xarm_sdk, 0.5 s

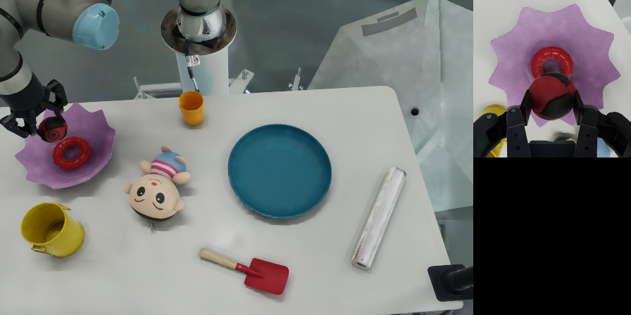R 544 -97 144, 0 0 -100, -96 26 0, 54. Camera 792 470 887, -42 -18 -89, -41 91 1
arm.set_servo_cartesian([544.2, -97.4, 143.7, 179.9, -0.3, -105.4])
arm.set_gripper_position(526)

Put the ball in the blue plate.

arm.set_servo_cartesian([545.0, -96.3, 148.1, 180.1, -0.2, -105.3])
arm.set_gripper_position(132)
